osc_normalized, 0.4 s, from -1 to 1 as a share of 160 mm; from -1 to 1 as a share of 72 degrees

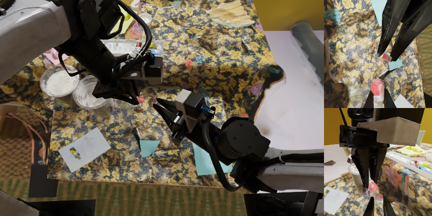R 251 31 155, 61 79 0, 79 -61 0, 11. L 275 90 146, -25 -47 -85, -96 18 19, 12. Camera 71 40 562, 39 -3 -92, -3 -100 2

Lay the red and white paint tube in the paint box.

[-0.012, 0.014, -0.008, -0.003, 0.006, 0.003, 0.88, 0.000, 0.000, 0.000, -0.061, -0.135, -0.220, 0.81]
